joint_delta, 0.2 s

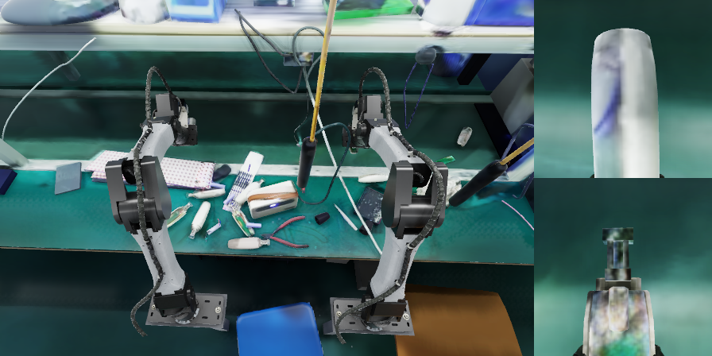R joints 1 120 94 -31 1 2, 531 -244 92, 55 -1 -83, -3 -100 0, 34. L joints 9 119 94 -32 4 4, 525 317 95, 55 2 -83, 5 -100 1, 30. Camera -80 12 836, 52 3 -85, 3 -100 -2

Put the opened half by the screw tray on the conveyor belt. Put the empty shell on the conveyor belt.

R504531556477492480489 L494544565483478479490
